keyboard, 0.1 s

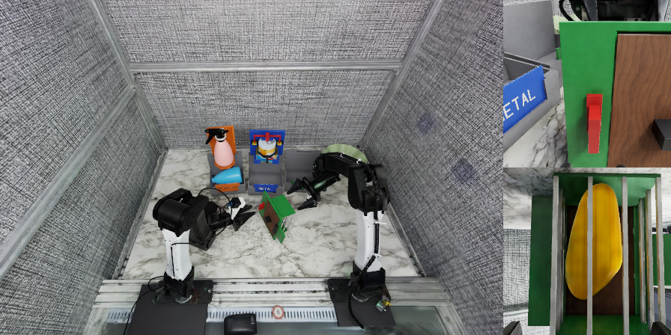R 168 739 468, -84 40 -38, 41 0 -91, 79. L -15 769 436, 91 12 41, 41 2 -91, 27. Camera 856, -1 75 66, 100 2 0

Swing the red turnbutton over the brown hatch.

L> d5 f1 w2 x1
